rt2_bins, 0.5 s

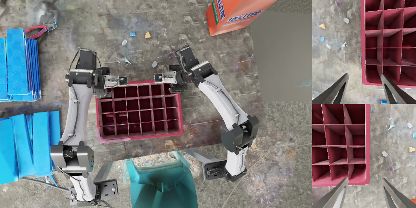R 450 -90 185, 6 30 -95, 100 -5 5, 73. L 465 184 196, 6 -36 -93, -99 6 -9, 73. Camera 301 108 1053, 6 -13 -99, -13 -98 13

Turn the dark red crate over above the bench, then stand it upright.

0 118 128 141 128 122 129 50 120 128 142 128 122 128 50
